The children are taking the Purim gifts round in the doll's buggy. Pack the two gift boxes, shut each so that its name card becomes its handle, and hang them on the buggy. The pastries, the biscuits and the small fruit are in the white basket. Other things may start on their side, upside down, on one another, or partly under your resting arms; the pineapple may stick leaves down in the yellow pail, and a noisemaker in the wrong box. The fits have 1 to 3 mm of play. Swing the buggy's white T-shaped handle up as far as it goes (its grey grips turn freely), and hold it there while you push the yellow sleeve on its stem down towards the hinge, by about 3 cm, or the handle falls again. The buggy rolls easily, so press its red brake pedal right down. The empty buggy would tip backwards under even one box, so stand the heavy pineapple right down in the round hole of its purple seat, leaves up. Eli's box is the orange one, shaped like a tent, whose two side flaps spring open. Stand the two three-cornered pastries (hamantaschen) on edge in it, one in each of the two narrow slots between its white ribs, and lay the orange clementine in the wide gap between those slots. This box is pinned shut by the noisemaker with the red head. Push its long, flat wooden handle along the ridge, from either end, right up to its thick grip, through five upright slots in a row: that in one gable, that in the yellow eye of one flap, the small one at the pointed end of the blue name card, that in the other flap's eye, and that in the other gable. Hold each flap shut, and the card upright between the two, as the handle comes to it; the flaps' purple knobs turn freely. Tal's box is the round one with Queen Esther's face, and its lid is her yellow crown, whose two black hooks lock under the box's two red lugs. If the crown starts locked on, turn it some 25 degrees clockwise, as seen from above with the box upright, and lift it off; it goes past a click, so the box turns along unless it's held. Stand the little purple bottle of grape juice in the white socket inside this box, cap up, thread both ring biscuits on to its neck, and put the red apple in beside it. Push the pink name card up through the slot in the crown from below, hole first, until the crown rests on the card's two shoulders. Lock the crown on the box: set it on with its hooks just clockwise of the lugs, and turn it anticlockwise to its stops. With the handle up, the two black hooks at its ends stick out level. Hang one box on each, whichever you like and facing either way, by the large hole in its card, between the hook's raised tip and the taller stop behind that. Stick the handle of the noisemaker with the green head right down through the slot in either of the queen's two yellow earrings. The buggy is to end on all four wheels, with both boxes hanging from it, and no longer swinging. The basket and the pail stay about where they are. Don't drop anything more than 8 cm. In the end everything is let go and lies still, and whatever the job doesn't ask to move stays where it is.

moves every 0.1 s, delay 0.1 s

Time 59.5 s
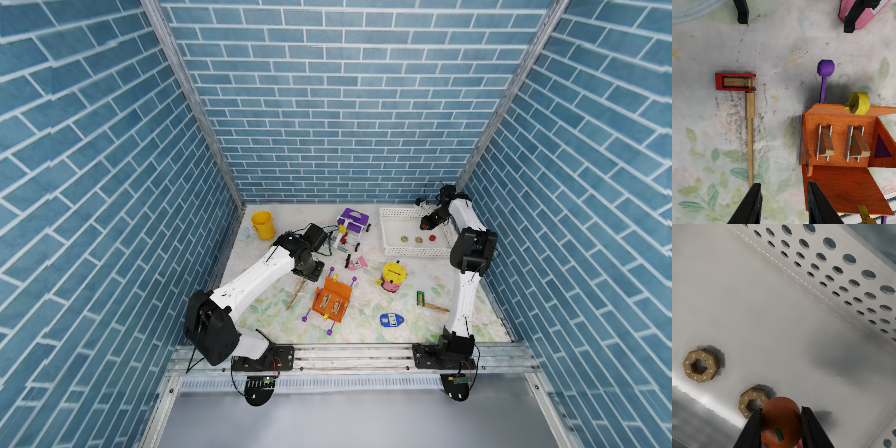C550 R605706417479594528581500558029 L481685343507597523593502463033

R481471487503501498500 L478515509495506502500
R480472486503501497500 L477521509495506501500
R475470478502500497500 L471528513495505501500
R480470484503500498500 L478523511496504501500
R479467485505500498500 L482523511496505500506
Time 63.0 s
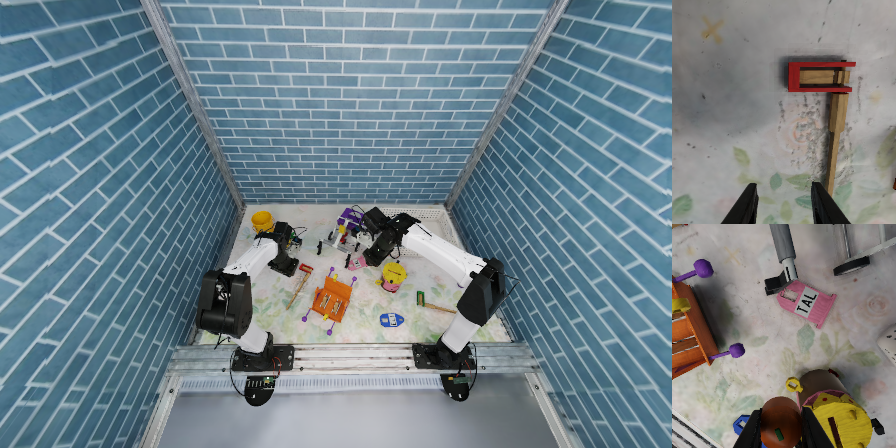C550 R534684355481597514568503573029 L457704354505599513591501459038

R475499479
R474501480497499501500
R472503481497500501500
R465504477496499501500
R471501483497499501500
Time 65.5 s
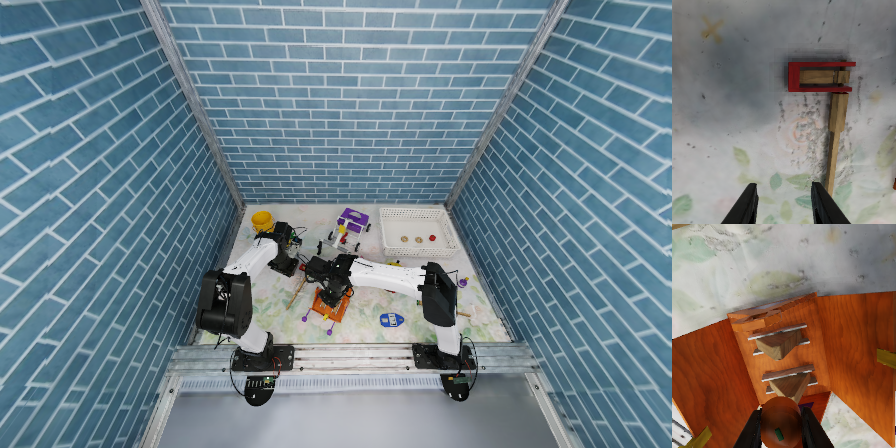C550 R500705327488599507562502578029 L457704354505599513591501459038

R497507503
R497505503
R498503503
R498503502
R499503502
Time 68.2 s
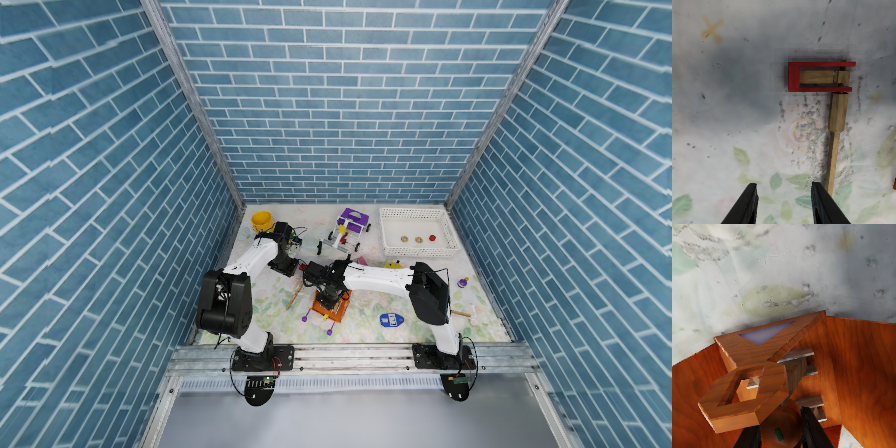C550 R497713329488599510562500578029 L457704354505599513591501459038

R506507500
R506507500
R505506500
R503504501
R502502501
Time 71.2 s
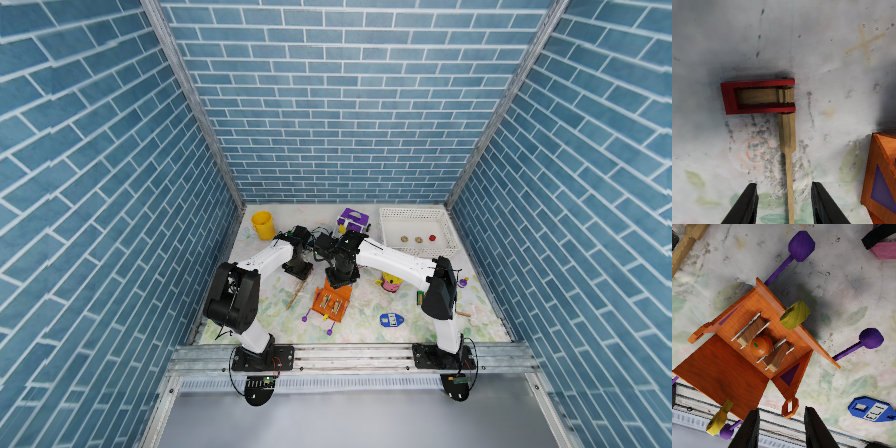C550 R507691333492600499593508535033 L470708352506599510590499456038

R520472507492526502500 L508507505502497500500
R521479507491526501500 L503502505503498500500
R520483506490526501500 L501499505503498500500
R518489508490525501500 L501500504
R517493510490525501500 L501499503
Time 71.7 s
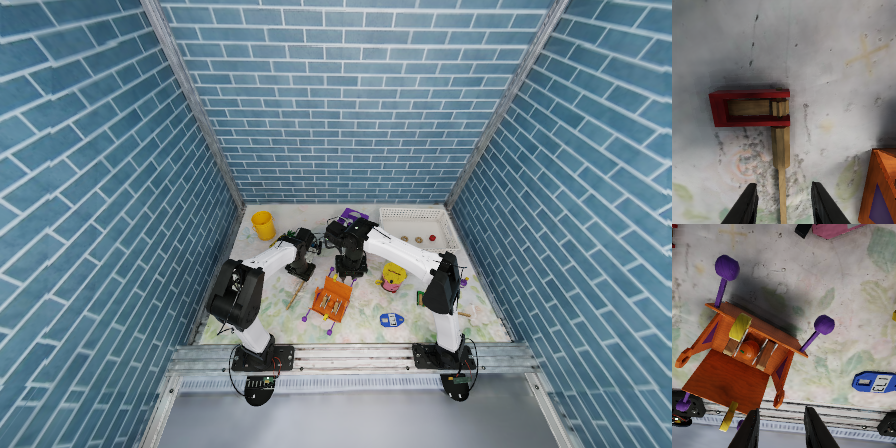C550 R514688339491599491599509504033 L472711353505599511590500457038

R515502512489525500500 L501499502
R514509512488523499500
R509511507489517498500
R507515504489514497500
R505513502490512498500
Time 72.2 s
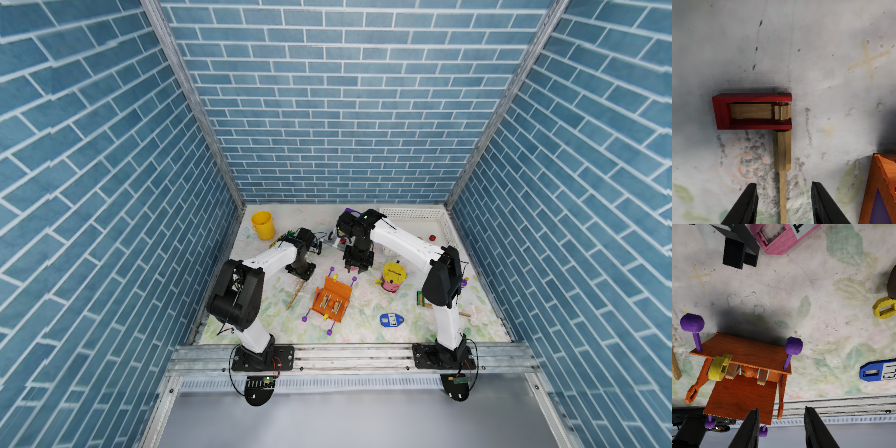C550 R520691346488598484597508477033 L472711353505599512591501458038

R505510503491512498500
R506508503493511499500
R504507502494510499500
R503506500494508499500
R502506501494508499500
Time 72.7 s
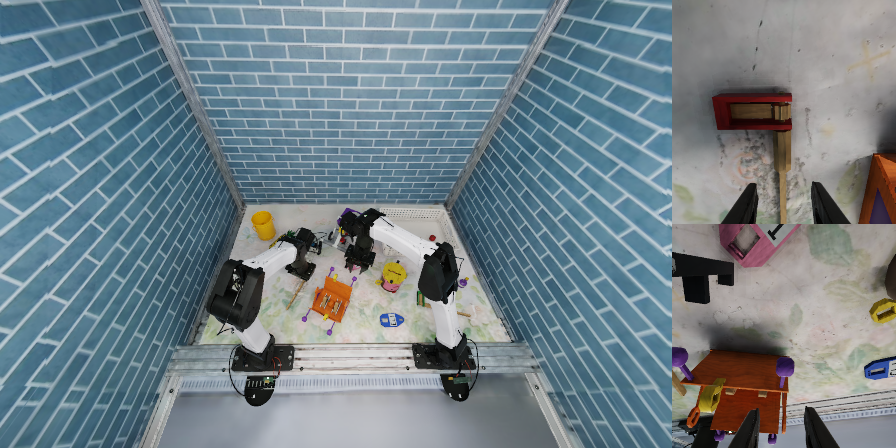C550 R522695349488597479594505466033 L472711353505599512591501458038

R503507501494507499500
R503506502495508499500
R502503501496506499500
R501501499497505499500
R500501497497503499500
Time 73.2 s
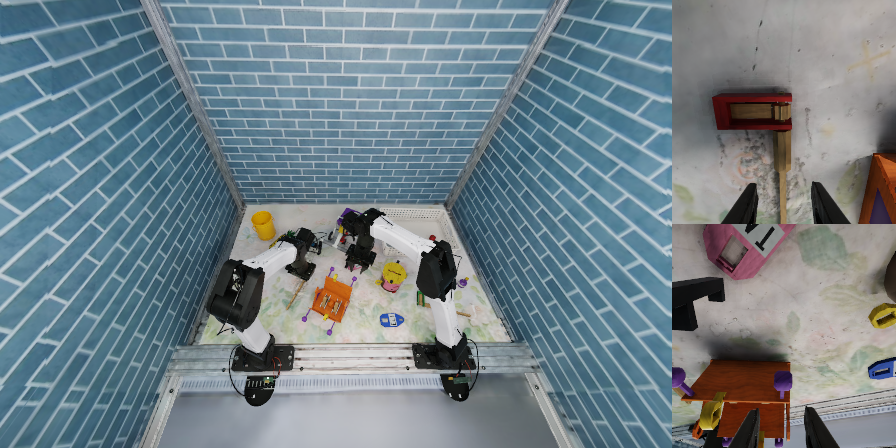C550 R523697351487596476592503460033 L472711353505599512591501458038

R500499497497503500500
R500499497497503500500
R500499497497503500500
R500500498498502499500
R501499498
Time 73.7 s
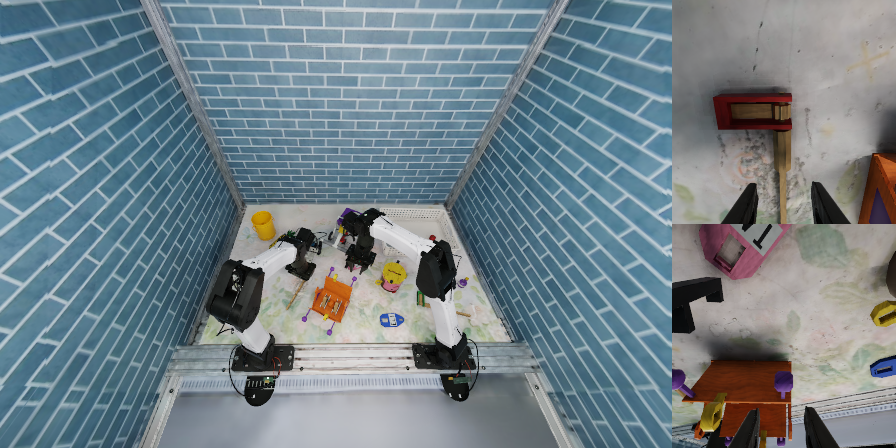C550 R522698350486596475591502459033 L472711353505599513591501458038

R501499498
R501497498
R500497499
R500497500
hold
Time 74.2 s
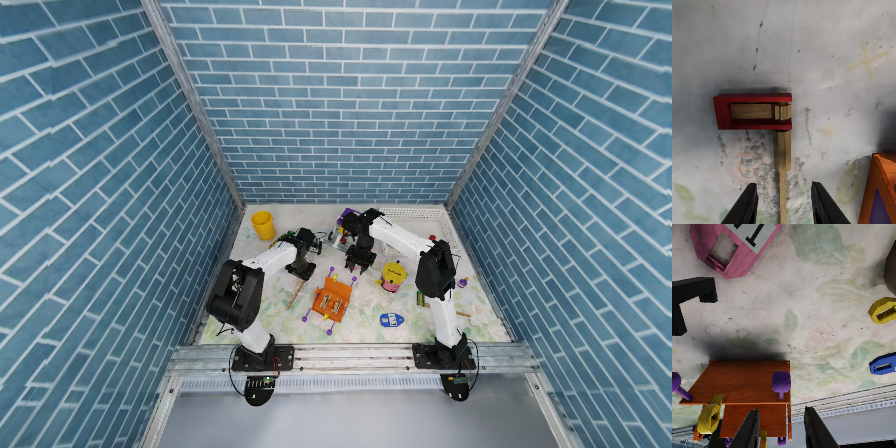C550 R523698350487596474591501458033 L472711353505599513591501458038

hold
hold
hold
L499508501
L498514502499499500500
L498518503
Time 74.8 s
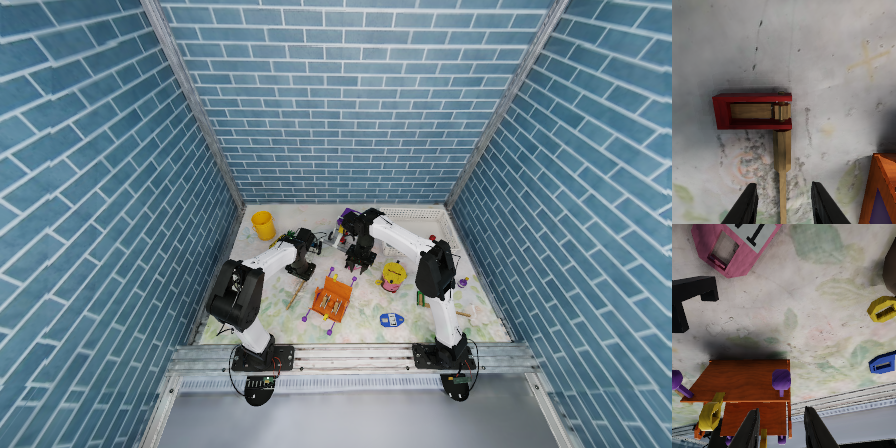C550 R523697350487596474591501458033 L472711353505599512591501458038

L499517505
L500517505
L500517504
L500516504
L500516504
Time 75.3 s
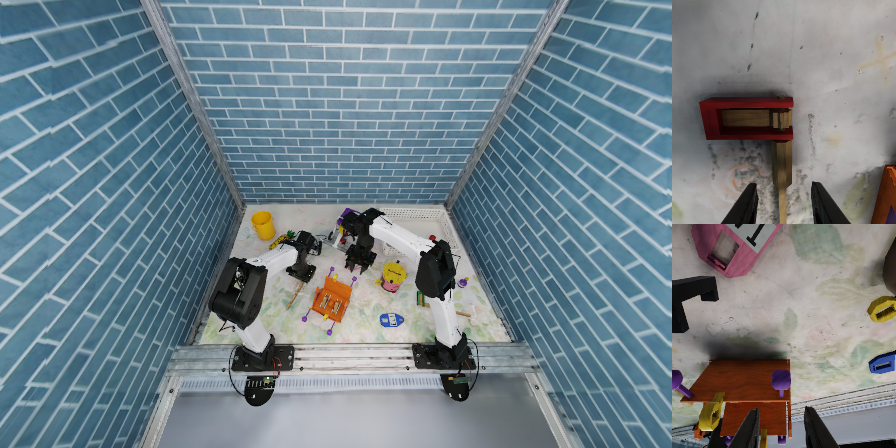C550 R523697350487596474591501458033 L472716353505599513591501458038

L500516504
L500516503
L500513503
L500510502
L500507502
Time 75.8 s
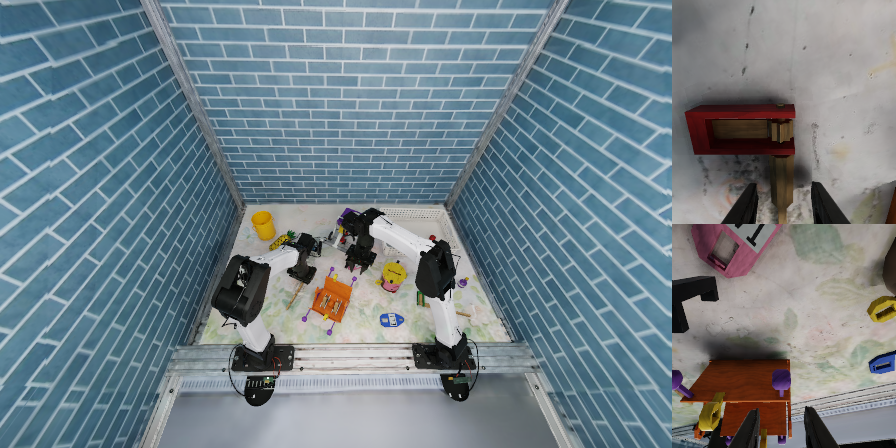C550 R523697350487596474591501458033 L472719354505599513591501458038

L499507502
L499507501
L499507501
L499506501
L499503501
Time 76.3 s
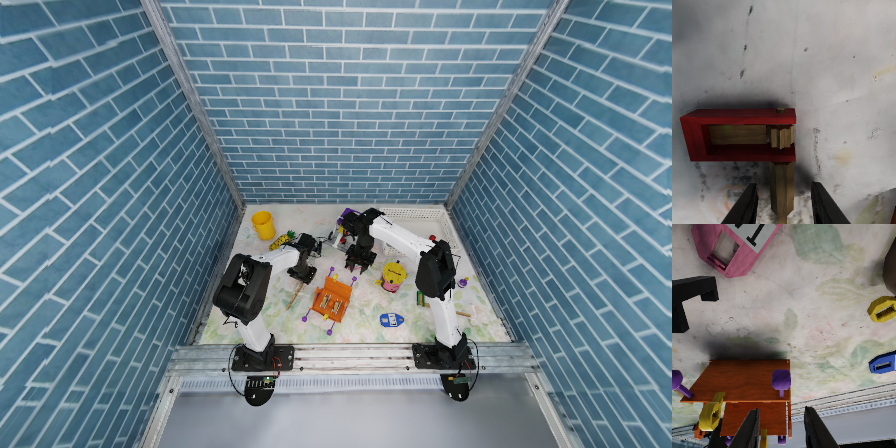C550 R523697350487596474591501458033 L472720354505599512591501458038

hold
hold
hold
L499500501501499500470
L499500501501499500470
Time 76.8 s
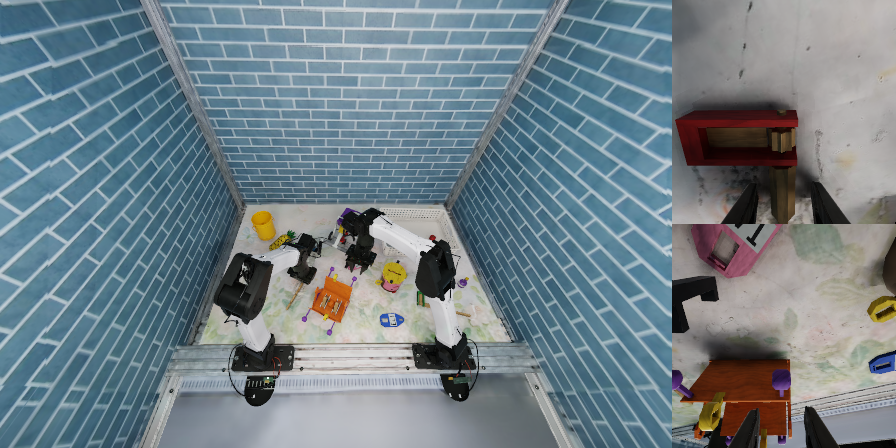C550 R523697350487596474591501458033 L472720354505599512591501459031

L500500500500500500485
L500500499500500500495
L501500499500500500495
L500500499500500500495
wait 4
L497495499500499500490
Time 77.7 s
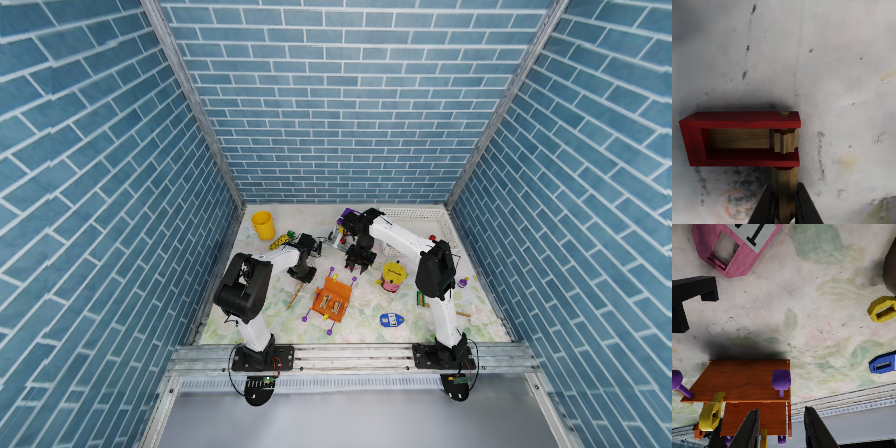C550 R523697350487596474591501458033 L472720355505599512591501459015

L494490498500498500490
L484490496500494500490
L477491495500491500490
L479492495500491500490
L482494496500492500490
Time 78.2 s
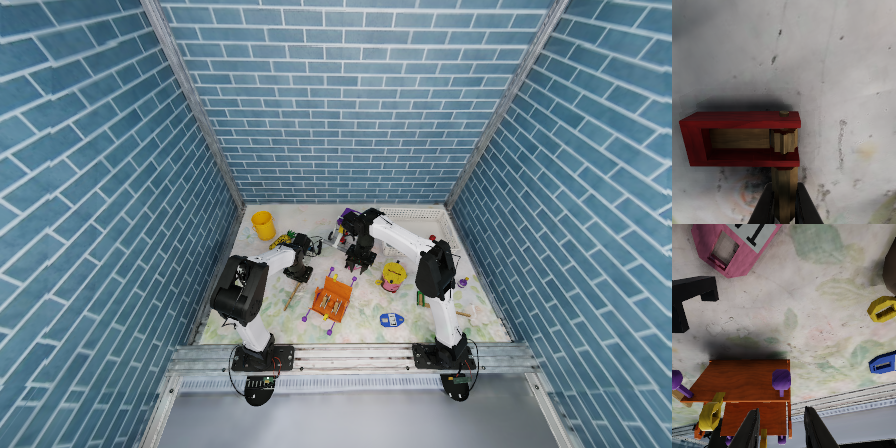C550 R523697350487596474591501458033 L468720354504599512593501464015

L486494496501493500490
L486494497501493500490
L488494498501493500490
L490494500501494500490
L492497500501496500490
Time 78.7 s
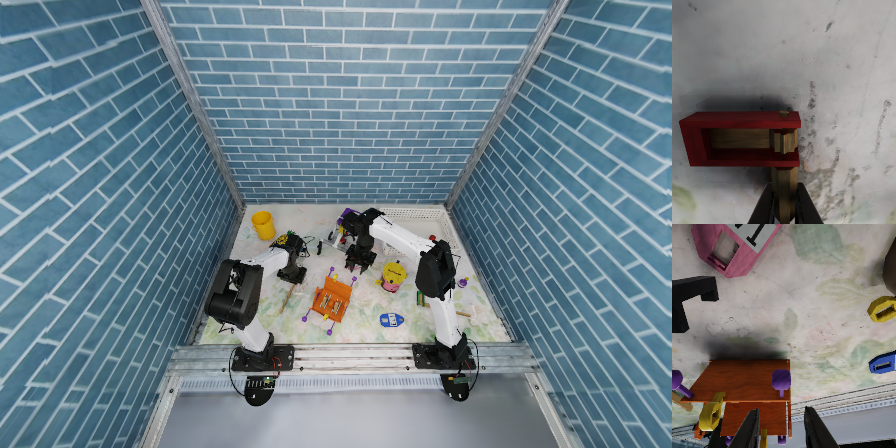C550 R523697350487596474591501458033 L462719352503599512596500472015

L494500500501497500490
L495502501502498500490
L497500502502498500490
L498499503
L498499503
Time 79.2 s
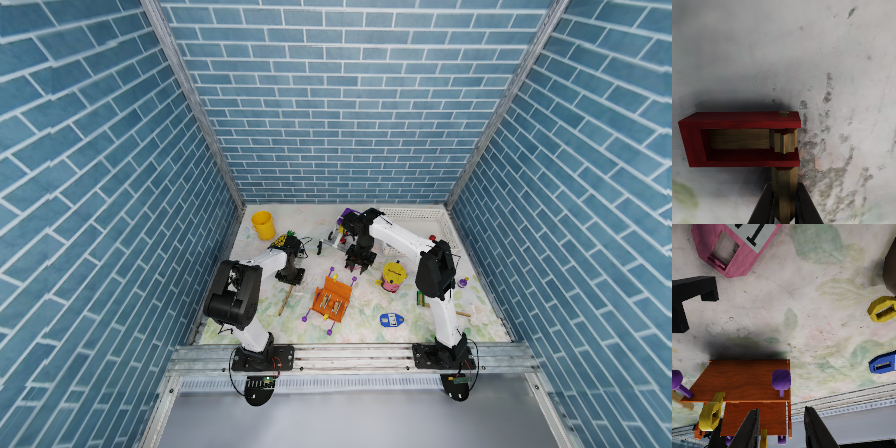C550 R523697350487596474591501458033 L461721351503599512597500474015

L497499502
L498499503
L498499503
L498499502
L498499502
L498499502
L498499502
hold
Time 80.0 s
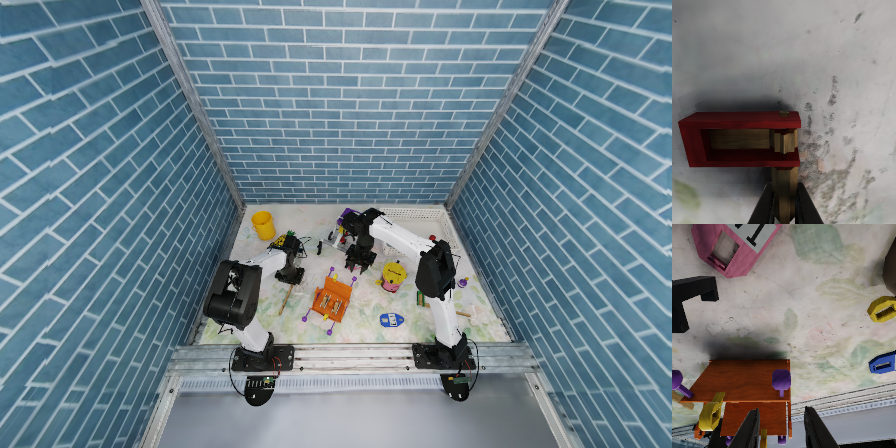C550 R523697350487596474591501458033 L460720352503599512597500476015

hold
L500500499500501500517
L501500499500501500517
L502499498497501501514
L503498498494501502500
